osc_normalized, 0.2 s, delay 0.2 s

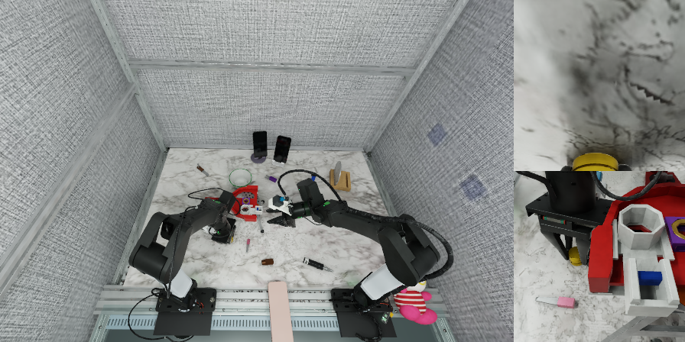R 264 13 132, 1 88 -48, 100 -1 1, 39. L 219 172 15, -6 -20 -98, 95 -32 0, 25. Camera -100 82 882, 62 -2 -79, 0 -100 2

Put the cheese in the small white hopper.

[0.000, 0.000, 0.000, 0.000, 0.000, 0.000, 0.22, 0.001, 0.000, 0.075, 0.000, 0.000, 0.000, 0.54]
